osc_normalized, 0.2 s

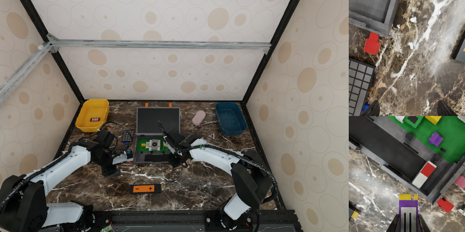R 249 -75 85, 21 19 -96, 59 -81 -3, 21. L 213 205 76, 8 -23 -97, -94 -34 0, 62. Camera -129 -50 875, 65 -2 -76, -1 -100 2

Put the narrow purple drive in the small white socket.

[0.226, 0.015, -0.031, -0.003, -0.074, -0.469, 0.68, 0.000, 0.000, 0.000, 0.000, 0.000, 0.000, -0.34]
